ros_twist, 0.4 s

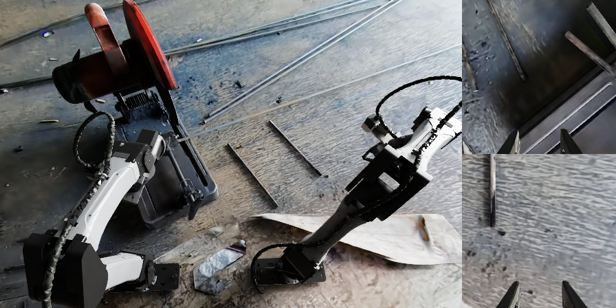R 308 -491 128, 36 24 -90, 53 -85 -2, 38. L 211 254 140, 9 52 -85, 98 -21 -2, 37. Camera -101 -32 842, 52 -3 -86, -5 -100 0

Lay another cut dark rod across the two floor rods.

right_twist: {linear: {x: 0.000, y: 0.000, z: 0.000}, angular: {x: 0.00, y: 0.00, z: 0.00}}
right_gripper: {position: 0.038}
left_twist: {linear: {x: -0.028, y: 0.138, z: -0.029}, angular: {x: 0.02, y: 0.01, z: 0.31}}
left_gripper: {position: 0.038}
